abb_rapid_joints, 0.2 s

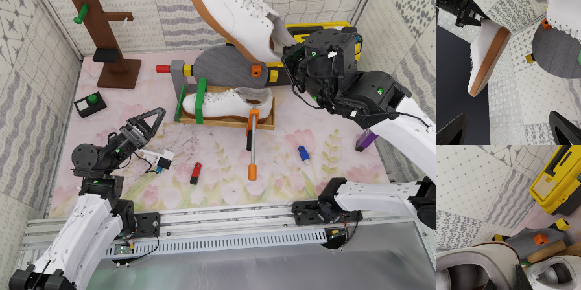R joints 46 59 77 -42 35 76, 277 -164 393, 93 14 -34, -23 -50 -84, 18. L joints -11 29 9 43 41 110, 199 154 297, 55 -78 29, 60 12 -79, 88. Camera -192 26 833, 48 -2 -88, -7 -100 -2
T_ROB_R: MoveAbsJ [45.8,58.9,77.1,-41.5,34.8,75.9], vmax, fine, tool0;
T_ROB_R: g_MoveTo 17.8;
T_ROB_L: MoveAbsJ [-11.2,29.4,9.1,42.9,41.4,109.6], vmax, fine, tool0;
T_ROB_L: g_MoveTo 88.3;

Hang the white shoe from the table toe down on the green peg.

T_ROB_R: MoveAbsJ [47.0,59.9,78.7,-35.0,28.6,84.7], vmax, fine, tool0;
T_ROB_R: g_MoveTo 0.0;
T_ROB_L: g_MoveTo 89.1;
